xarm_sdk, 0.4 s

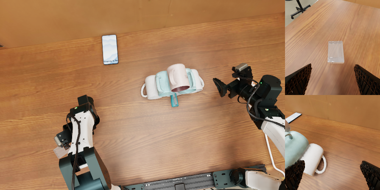R 423 -254 157, 80 33 -50, 38 -92 -1, 96. L 250 428 84, -37 69 -63, 89 46 -3, 75. Camera 225 124 957, 20 -3 -98, -15 -99 0
right.set_servo_cartesian([422.9, -253.6, 157.2, -179.3, -59.9, 21.7])
right.set_gripper_position(843)
left.set_servo_cartesian([249.7, 428.4, 83.9, -177.5, -51.3, 115.2])
left.set_gripper_position(654)

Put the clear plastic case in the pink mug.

right.set_servo_cartesian([422.8, -253.5, 157.2, -179.3, -59.9, 21.7])
right.set_gripper_position(847)
left.set_servo_cartesian([249.9, 442.1, 72.5, -179.6, -52.2, 117.4])
left.set_gripper_position(645)
